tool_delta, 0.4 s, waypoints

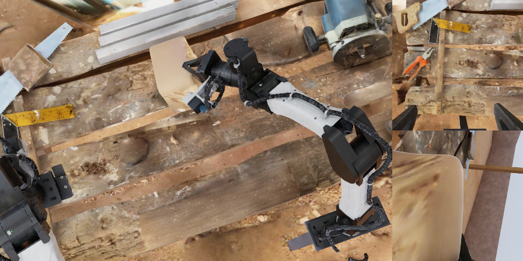R -21 1130 524, -82 43 37, -41 -90 15, 3. L -325 987 196, -16 87 46, 94 -1 34, 94. Camera 1299, 0 95 30, 100 0 0

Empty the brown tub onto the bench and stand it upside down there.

R506496494460509496497 L500500500
